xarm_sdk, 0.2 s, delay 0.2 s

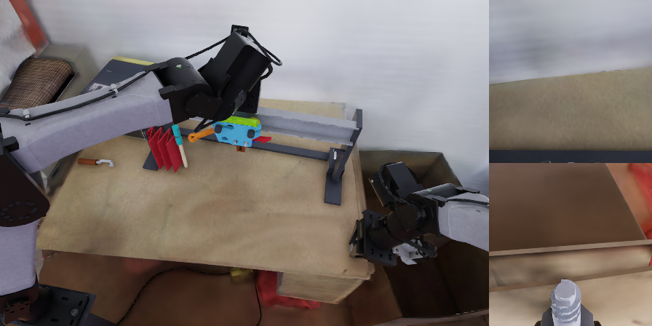R 223 -241 20, 1 27 -96, -100 4 0, 25. L 445 53 249, 85 -3 -53, -4 -100 -1, 24. Camera -49 -39 673, 57 10 -81, 17 -99 0
right.set_servo_cartesian([222.8, -240.9, 20.1, -179.9, 15.7, -92.2])
right.set_gripper_position(235)
left.set_servo_cartesian([444.7, 53.4, 248.6, -179.2, -57.8, -3.3])
left.set_gripper_position(220)

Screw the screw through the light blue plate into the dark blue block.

right.set_servo_cartesian([218.5, -244.9, 29.7, -180.8, 15.4, -92.7])
right.set_gripper_position(111)
left.set_servo_cartesian([442.3, 50.9, 248.8, -178.3, -57.3, -4.3])
left.set_gripper_position(95)
